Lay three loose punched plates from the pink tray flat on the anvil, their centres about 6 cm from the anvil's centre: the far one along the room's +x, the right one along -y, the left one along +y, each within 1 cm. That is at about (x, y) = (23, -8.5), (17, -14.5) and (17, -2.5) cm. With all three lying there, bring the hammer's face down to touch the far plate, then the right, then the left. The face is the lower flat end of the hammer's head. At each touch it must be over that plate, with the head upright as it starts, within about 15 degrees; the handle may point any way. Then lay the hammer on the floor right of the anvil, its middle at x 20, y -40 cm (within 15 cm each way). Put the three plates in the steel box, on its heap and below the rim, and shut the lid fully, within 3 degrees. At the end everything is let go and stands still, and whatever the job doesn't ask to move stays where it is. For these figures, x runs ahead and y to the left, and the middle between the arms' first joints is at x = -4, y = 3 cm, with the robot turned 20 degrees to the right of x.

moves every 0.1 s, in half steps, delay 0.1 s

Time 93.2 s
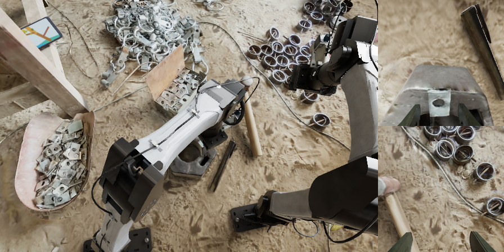C566 R588623343508589545599500483064 L516653307498600497551498414045

L504484501504498496500
L504484501504498496500
L504484501506498497500
L503484503506498497500
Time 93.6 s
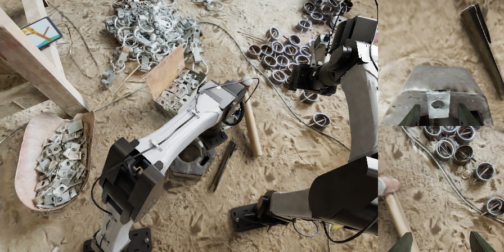C566 R588623343508589545599500483064 L516653307499600497551498414045

L503486503
L501492501
hold
hold
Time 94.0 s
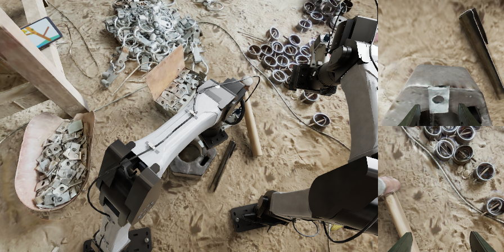C566 R588623343508589545599500483064 L516651307501600499551499414045

hold
hold
hold
L499506501
L496512502
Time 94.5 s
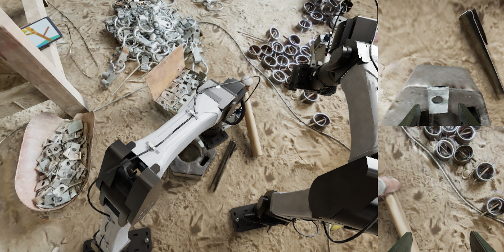C566 R588623343508589545599500483064 L516651307501600499552499414045

L493516499
L493516499
L494512500
L494510500
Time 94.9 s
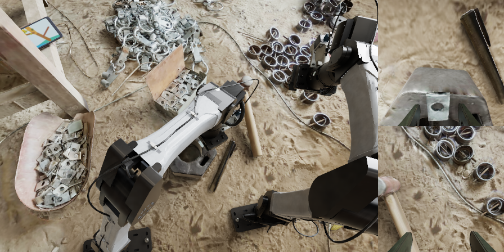C566 R588623343508589545599500483064 L516654307501600499552499414045

L494508500
L494508500
L494508500
L494508500
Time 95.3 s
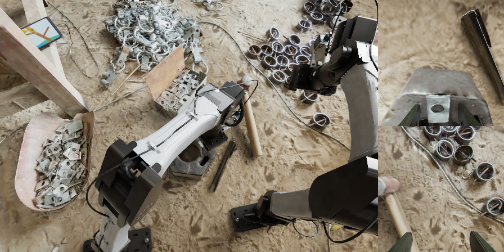C566 R588623343508589545599500483064 L516654307502600500552499414045

L494508500
L494508500
L494508500
L494508500
L496508499
L497508497
L497508497
L497508497
L497506497
L497506497
L497506497
L497506497
L497506497497500503474
L499506499497500503474
L497506500500500503486
